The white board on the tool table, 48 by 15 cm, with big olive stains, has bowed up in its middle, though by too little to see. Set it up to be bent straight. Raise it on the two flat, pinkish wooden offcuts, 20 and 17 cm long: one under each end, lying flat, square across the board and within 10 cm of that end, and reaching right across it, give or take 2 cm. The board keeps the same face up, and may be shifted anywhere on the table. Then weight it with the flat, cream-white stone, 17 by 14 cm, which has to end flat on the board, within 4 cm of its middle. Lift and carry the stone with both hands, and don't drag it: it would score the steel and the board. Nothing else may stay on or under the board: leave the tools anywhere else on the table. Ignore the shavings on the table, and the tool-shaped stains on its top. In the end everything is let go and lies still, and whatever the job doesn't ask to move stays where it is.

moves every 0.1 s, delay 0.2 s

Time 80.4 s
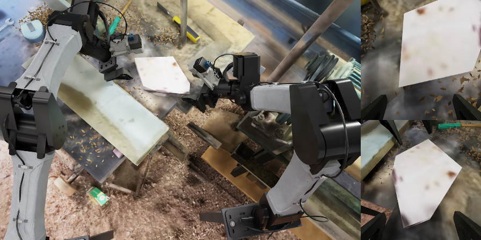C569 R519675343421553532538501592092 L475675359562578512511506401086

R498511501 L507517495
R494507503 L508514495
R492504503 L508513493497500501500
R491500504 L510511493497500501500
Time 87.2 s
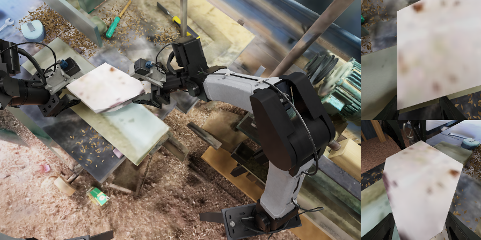C569 R477663331411546497495497600067 L439662326547579539558506419052

R460462483506482515490 L526489508505509482500
R467468481505483515490 L533497508504510481500
R471474479505484514490 L537503506504511481500
R473476477505485514490 L539506504504511481500
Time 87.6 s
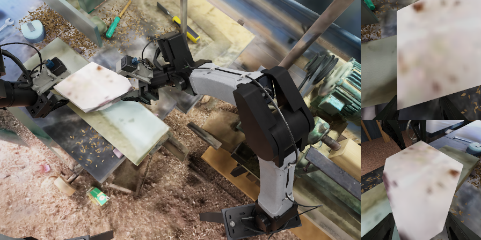C569 R470664333411545493490496599067 L432663326544580541562507422052

R474476475504484514490 L540507502503511481500
R476478474503485513490 L540507500501511481500
R478480473501486511490 L541508498500511481500
R482487475500488508490 L538509495498510483500
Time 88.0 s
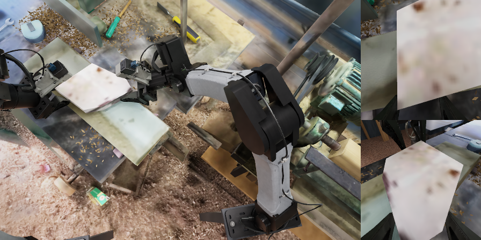C569 R469669335411545494490494599067 L431668328543579543562508422052

R485493476498490506490 L535511493497509484500
R485489477499490506490 L534507494498509484500
R489495479498492504490 L529509493497507486500
R493501481497494502490 L525512493496506488500
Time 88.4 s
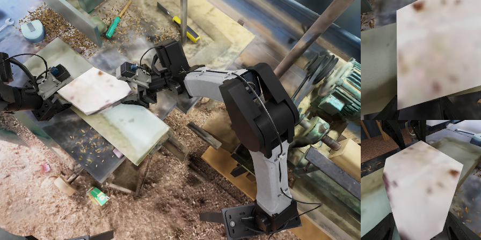C569 R469673335411546493490496599067 L431672328543580541562507422052

R495505482497494501490 L522514492495505489500
R499503484497495501522 L519511492495504490534
R502501485498495501522 L516507491495504491534
R505499487499496501514 L511504493495502493517
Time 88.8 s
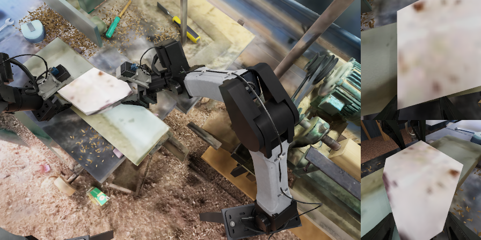C569 R469673334411546492490498600071 L431672328544580541561507421061

R510499493 L505502495496501494500
R512498493499498500500 L502499498498501495500
R514497493499498499500 L500496499499500496500
R514494494 L499494501500500497500
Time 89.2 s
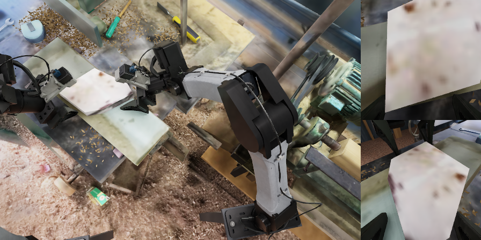C569 R469673332412546490488499599088 L433673325547580538561502420086

R512492496501499501500 L499493502500500497500
R510491497 L499493503501500497500
R509491497 L499492505502500497500
R508491497 L499492505502500497500
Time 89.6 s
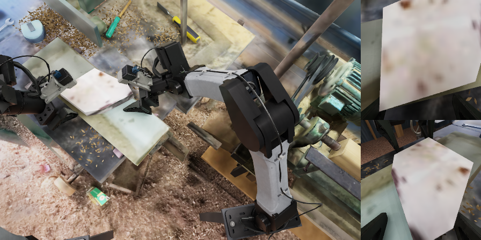C569 R471674331412547488487501599088 L433673324547581536561500420086

R508491498 L499492505501500497500
R508491498 L499492505501500497500
R506492499 L499492506502501498500
R503492500 L501495505502501498500
R501495500 L502498502
